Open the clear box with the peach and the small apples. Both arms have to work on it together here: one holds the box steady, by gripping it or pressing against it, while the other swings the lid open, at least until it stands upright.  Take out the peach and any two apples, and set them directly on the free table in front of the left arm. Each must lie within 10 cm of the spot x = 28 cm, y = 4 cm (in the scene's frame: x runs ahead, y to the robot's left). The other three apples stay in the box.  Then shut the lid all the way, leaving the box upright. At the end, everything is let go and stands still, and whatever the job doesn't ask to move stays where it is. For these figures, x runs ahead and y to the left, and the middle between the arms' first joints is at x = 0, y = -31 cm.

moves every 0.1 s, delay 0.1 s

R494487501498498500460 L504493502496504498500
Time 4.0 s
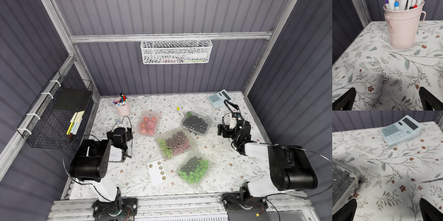C550 R586696386495554584599510499094 L423699383467540585594512531093

R487473501496496500460 L509487504493507496500
R481458503495494500460 L512478508491510495500
R472458505496493499460 L514472510489512494500
R465473502492493499460 L514478507485513493500
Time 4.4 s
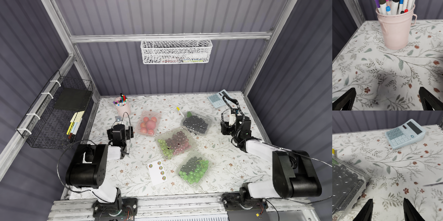C550 R582687387492555583599510503037 L426694385474545585597510524093

R465492497489494499473 L514487502484513494500
R465500497488496499491 L515493499483513495500
R465503500490498499500 L516495498483513495500
R461504502490498499500 L516490500484513494500
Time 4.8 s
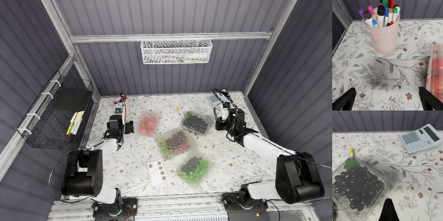C550 R569682388485561578599509512000 L430688389487556582599506512093

R474503502493499500500 L511490500489510496500
R474499504494500500500 L512492500489510496500
R470498505495499500500 L514497500487511495500
R461497507494498500500 L517494504486512495500
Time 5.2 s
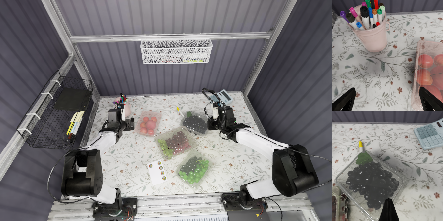C550 R558683388482567572598509516000 L434685390498565576600501501093

R470497504496498500500 L512495504490509496500
R473498504495499500500 L514499501489509496500
R470499504495499499500 L517503501487510495500
R461498507494498499500 L520501506486512494500
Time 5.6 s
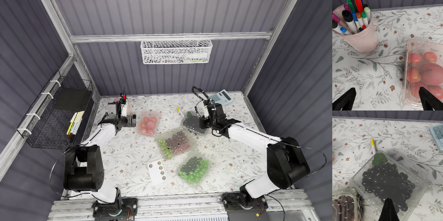C550 R547683389479571567597510521000 L439683393508572569600496492093

R469498504495498500500 L517499504490510495500
R472499503495499500500 L518501502490511495500
R470500503494499499500 L521503501488511495500
R461499506494498499500 L524502506487513494500
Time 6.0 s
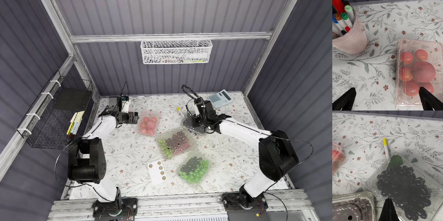C550 R535683390476574563596510525000 L443683396517578561598490485093

R469500503495498499500 L520501503490510496500
R471501502494498499500 L522502501489511495500
R470501503494498499500 L523503500488512495500
R461500506493497499500 L526502505487513494500
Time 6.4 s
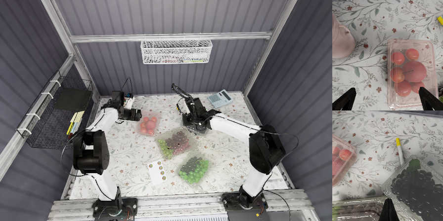C550 R524683391474577558595511529000 L448684399526582551596484477093

R470501501494497499500 L520502500490511495500
R470506499493497499500 L521502498488511494500
R469509499492497499500 L523503498487512494500
R462510502492496500500 L525501503487513493500
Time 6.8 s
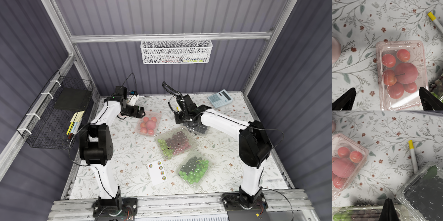C550 R513682393472580553594511532000 L454684403534585541593477470093

R470510499494497500500 L521503497489511495500
R476512496494497499500 L514503490491507496500
R481512497494498499500 L508502488493504497500
R480510501495498500500 L506500492495503498500
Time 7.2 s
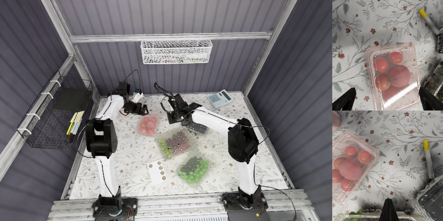C550 R503685393471583548593512536000 L458685405540586531589471464093

R482511499495498500500 L505499495497503498500
R485510498496498500500 L505499497498502498500
R487508498496498500500 L504501497
R488506498497499501500 L503501498
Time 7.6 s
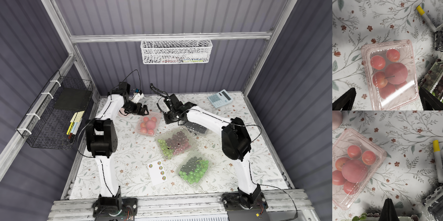C550 R499688394471584545592512537000 L459685404542586529588469464093

R488506499497499501500
R489506499497499500500
R488506499497499500500
R491506498
